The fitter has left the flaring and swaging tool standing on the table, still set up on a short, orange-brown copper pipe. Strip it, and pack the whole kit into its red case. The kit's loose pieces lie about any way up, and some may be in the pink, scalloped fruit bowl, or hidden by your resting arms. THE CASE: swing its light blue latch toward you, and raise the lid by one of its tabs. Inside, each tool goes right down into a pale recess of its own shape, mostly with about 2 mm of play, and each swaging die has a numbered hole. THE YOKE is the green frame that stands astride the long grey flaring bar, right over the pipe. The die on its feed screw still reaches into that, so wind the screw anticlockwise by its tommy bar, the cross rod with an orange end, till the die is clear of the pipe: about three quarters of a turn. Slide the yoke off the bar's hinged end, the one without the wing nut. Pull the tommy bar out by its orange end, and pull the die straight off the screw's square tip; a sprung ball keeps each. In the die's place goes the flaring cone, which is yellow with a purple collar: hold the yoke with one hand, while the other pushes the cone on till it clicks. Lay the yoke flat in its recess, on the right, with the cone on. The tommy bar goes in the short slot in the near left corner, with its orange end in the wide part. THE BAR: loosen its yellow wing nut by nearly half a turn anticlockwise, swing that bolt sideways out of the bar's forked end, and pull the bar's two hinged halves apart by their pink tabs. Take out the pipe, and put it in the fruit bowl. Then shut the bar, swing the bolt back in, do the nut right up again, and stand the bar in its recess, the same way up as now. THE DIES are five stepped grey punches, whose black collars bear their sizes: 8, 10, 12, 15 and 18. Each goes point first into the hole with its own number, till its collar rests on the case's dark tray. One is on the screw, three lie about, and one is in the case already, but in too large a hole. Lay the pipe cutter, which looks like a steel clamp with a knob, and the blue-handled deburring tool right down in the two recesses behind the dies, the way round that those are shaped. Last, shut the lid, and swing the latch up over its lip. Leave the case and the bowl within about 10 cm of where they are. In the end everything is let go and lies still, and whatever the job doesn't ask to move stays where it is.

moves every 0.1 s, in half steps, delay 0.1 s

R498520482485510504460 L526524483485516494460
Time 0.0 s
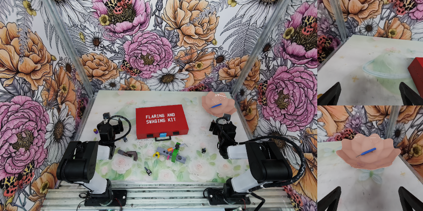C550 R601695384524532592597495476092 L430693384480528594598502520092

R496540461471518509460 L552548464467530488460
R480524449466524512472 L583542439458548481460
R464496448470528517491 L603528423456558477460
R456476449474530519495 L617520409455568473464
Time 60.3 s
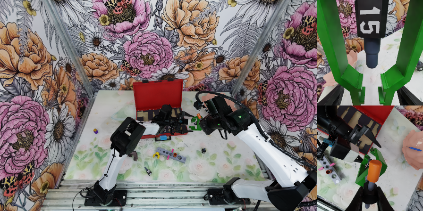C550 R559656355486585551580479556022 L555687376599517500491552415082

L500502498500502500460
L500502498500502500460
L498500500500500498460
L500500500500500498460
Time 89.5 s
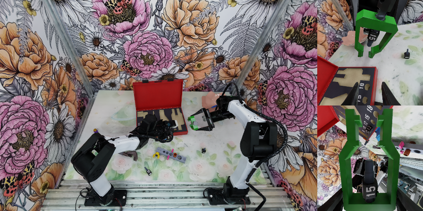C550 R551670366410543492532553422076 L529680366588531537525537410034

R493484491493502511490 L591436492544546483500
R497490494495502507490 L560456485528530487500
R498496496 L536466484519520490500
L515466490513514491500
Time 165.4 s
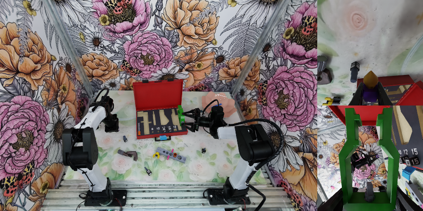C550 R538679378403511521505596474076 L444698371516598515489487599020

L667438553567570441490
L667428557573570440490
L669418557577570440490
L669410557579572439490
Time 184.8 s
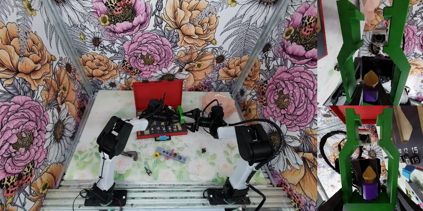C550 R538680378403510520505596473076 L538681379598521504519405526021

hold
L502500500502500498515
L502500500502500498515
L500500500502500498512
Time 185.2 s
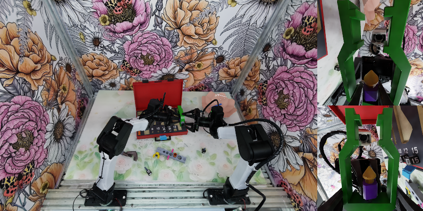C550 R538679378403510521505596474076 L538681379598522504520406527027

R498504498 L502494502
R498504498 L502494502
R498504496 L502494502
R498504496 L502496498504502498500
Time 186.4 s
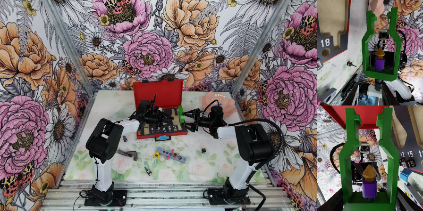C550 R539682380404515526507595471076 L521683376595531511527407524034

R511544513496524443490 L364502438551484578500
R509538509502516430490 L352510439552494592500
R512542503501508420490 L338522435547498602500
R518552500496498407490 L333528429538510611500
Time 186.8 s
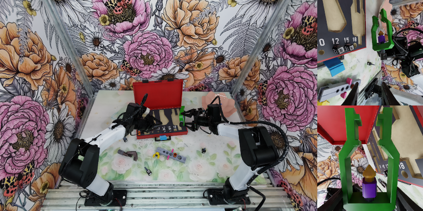C550 R540687385416539537528591468076 L503679366579554529556417502034

R525558495493492399490 L330528422531518616500
R527558491490478394490 L330520422521530619500
R528568487484470390490 L329504426517540619500
R532580484476462389490 L346488440512544608500
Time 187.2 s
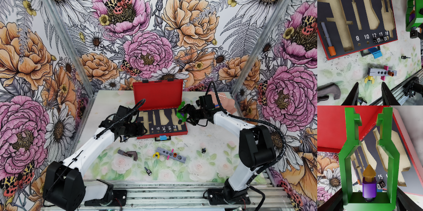C550 R540687391440569539566571475076 L481680356548581535588456483034

R535580478472456390490 L361482446507544597500
R528568483475454401490 L400484460502532569500
R523556493480452409490 L434488474499518544500
R511560489480456425490 L457490485499508526500
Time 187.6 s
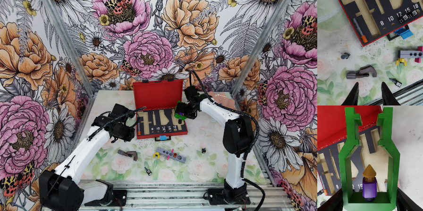C550 R539693397472592529594532490076 L465678349520593531592493463034

R504568484481460439490 L471488493502502516500
R507566473481472456490 L478484500503498510500
R514556465481482470490 L482484502503496508500
R518536468484490478490 L486484502504496504500
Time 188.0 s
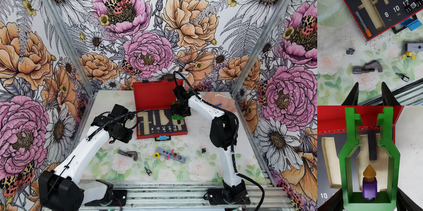C550 R536699400490597524599508508076 L462678348515594530591499460034

R517522474488496485490 L492490501
R515520474487498488490 L494496497
R513520473487498490490
R511520473487498490490
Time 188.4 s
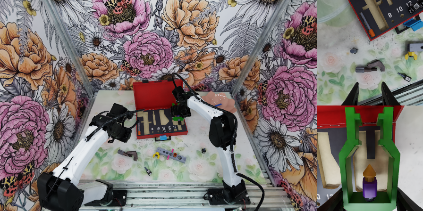C550 R536700399493597523599505510076 L461677348512594531592501461034

R511520473487500490490
R511520475487500490490
R506518481491500493490
R503514488493500495490
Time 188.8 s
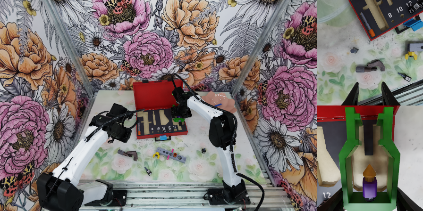C550 R538701397496598520599502510076 L461677348512594531592501461034

R501506494
hold
R500496502
R498496504
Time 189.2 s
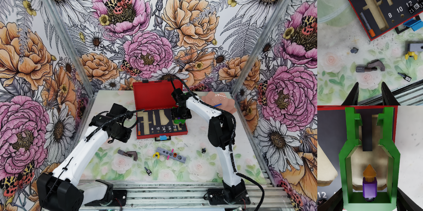C550 R538703395498599517599500511076 L461677348512594531592501461034

R498496504
hold
hold
hold
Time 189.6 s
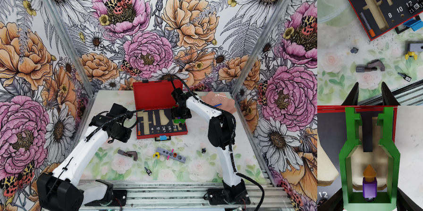C550 R538703396498598518599501511076 L461677348512594531592501461034

hold
R498504500
R498508500502498498490
R496514500
R496518498502496496490
R498518498
R502516496
R502514498
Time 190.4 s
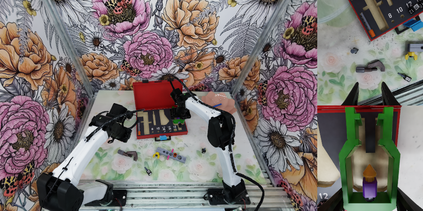C550 R537703396498598519599500512076 L461677348512594531592501461034

R504514498
R504514496
R504514496
R504512496
R502504498
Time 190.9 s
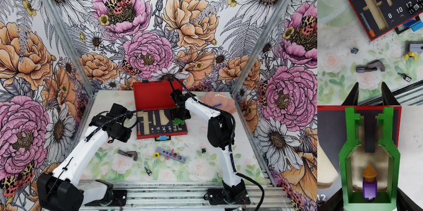C550 R537704395499598518599499512076 L461677348512594531592501461034

hold
hold
hold
R502502500
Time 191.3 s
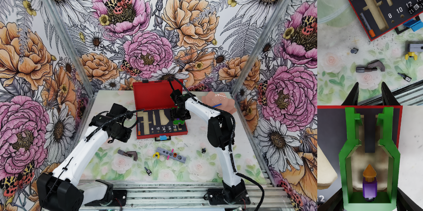C550 R537705396499598519599499512076 L461677348512594531592501461034

R502504502
R502506504
R502508504
R502510504
R504512504
R504512504
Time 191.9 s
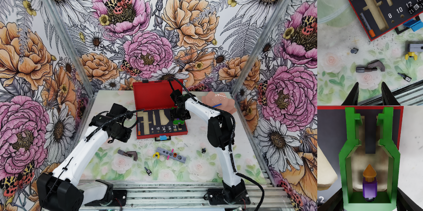C550 R537705396499598519599499513076 L461677348512594531592501461034

R504510502
R504508502
R504506500
R504506500
R502506500
R502506498
R500506498
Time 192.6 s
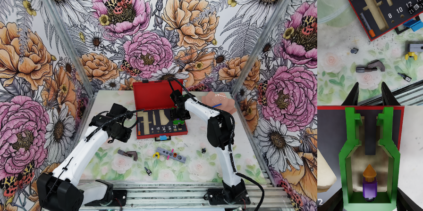C550 R537706396499598519599498513076 L461677348512594531592501461034

hold
hold
R498494500
R498494500
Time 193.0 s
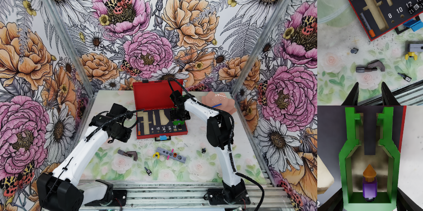C550 R537707396499598518599498513076 L461677348512594531592501461034

R498494500
R498494500
R498496500
R498496500
R498496500
R498496500
R500496500
R500496500
R500496500
R498496500
R500496500
R500496500
R500496500
R500500502
R499506506
R501510508
R499516508
R499516508
R497514508
R497516506
R497516506
R499516506
R499516506
R497516506
R498514504
R499514506
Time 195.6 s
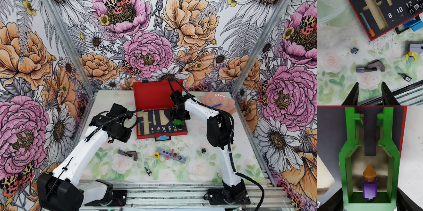C550 R537708396499598518599499513076 L461677348512594531592501461034

R499508506
R499508506
R499508506502500500514 L496478485494500503500
R499508506502500500512 L491458469485500506500
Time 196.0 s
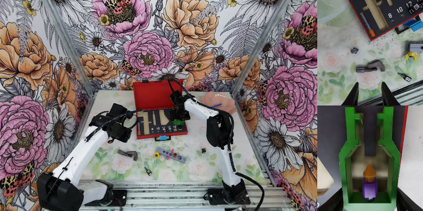C550 R537708396499598518599499513076 L461677348512594531592501461034

R502510500500500500511 L493408473487500505500
R512510479491502495500 L496372483490500503500
R513488473489500495500 L500362500496500502500
R511468473489500495500 L503370506500502500500
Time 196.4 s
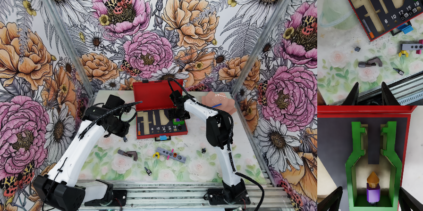C550 R535709399497597522599500513087 L460659348513594533592501461034

R487428468498492502500 L500428496
R464392466509484509500 L497478488490502503500
R437384436519470514500 L496512481485502504500
R409368411528458521500 L497514490487502505500
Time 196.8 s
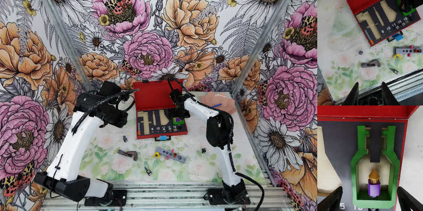C550 R534704399495597524599501517087 L461645349513592536592502461034

R390384387532448524500 L500510496492502503500
R382410386533444526500 L500510500494502503500
R386444386531444526495 L502504502
R390462389531446526495 L502500500
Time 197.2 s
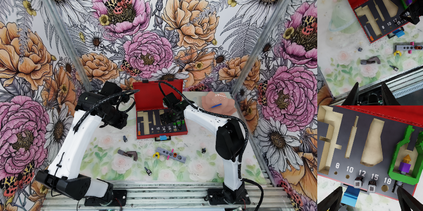C550 R517692381478592534590506543086 L461647348512594532592501461034

R388462391533446528500
R383450394535446530500 L502496500
R379438398538444535500
R377436399540444537500
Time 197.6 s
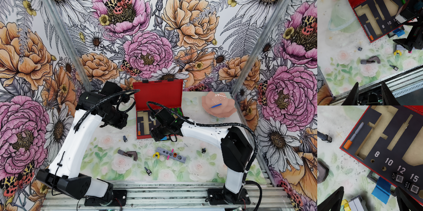C550 R500694363460584535573506569083 L461647348512594531592501461034

R383454398538446539500
R385470398536448536500
R406512407529454529500
R419544416522460523500
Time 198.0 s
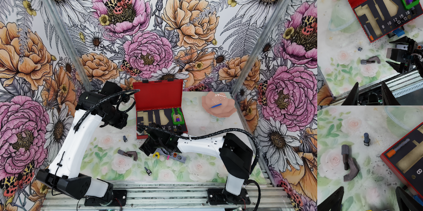C550 R483695346439572533549502587083 L461647348512594531592501461034

R440568447513474512500
R455578469506484503500
R471538487504492504500
R483500494503494506500
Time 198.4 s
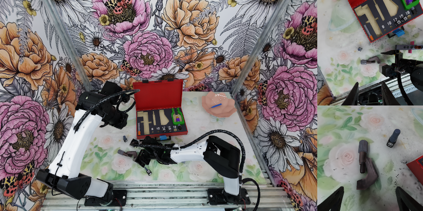C550 R474708337433568528536497593083 L461647348512594531592501461034

R489480493501496508500
R493482491499498506500
R497486490
R499488488
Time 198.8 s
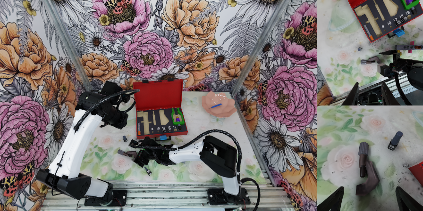C550 R472708338430566529535496593083 L461647348512594531592501461034

R501490488
R501490490
R503490494
R502490496
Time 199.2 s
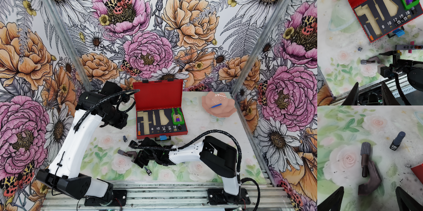C550 R472708337430566528534497594083 L461647348512594531592501461034

R504490498
R502492498
R502496500
hold
